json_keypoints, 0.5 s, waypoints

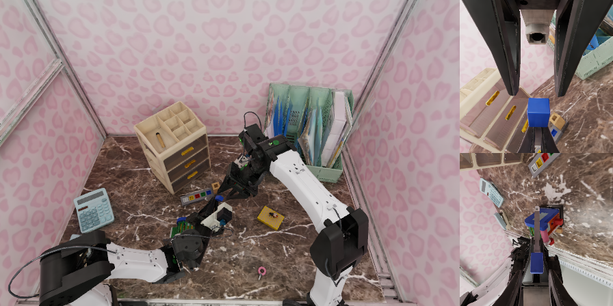R 284 -31 249, -12 64 -76, -24 -76 -61, 33. L 280 6 201, 96 -27 -3, -24 -76 -61, 9. Camera -103 -57 912, 63 2 -77, 1 -100 -1
{"right": {"points": [298.2, -108.1, 339.7, 290.3, -10.9, 264.9, 277.8, -51.1, 232.7]}, "left": {"points": [164.5, 39.2, 205.1, 276.5, -4.6, 192.8, 283.2, 17.0, 210.1]}}

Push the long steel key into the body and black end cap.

{"right": {"points": [287.8, -94.4, 323.7, 282.2, 2.5, 248.1, 269.1, -38.4, 215.8]}, "left": {"points": [164.5, 39.1, 205.0, 277.5, -1.4, 195.4, 282.2, 13.8, 207.5]}}
